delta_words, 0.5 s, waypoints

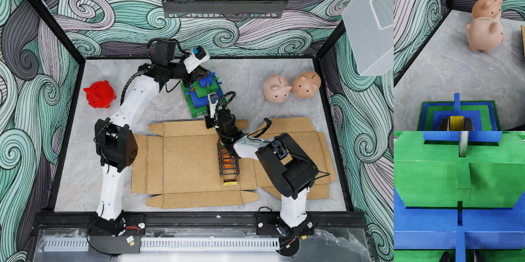R 56 833 421, -29 41 86, 95 0 32, 20. L 27 709 496, 83 48 28, 33 -2 -94, 12. Camera 893, 0 94 35, 100 0 0

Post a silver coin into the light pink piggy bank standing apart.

R right 13 up 22 near 24 tipnear 1 cw 1 open 1 L right 3 down 1 cw 1 tipright 1 close 12
